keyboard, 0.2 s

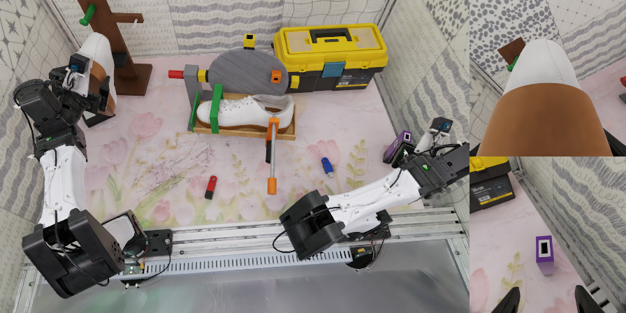R 456 669 379, 32 57 76, 91 3 -41, 57. L -373 526 524, 9 14 99, 89 44 -14, 78. Camera 833, -2 88 48, 100 2 0

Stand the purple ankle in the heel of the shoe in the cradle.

R> d5 f11 w11 l1 L> a21 f1 w14 k5 q2 l6 x40
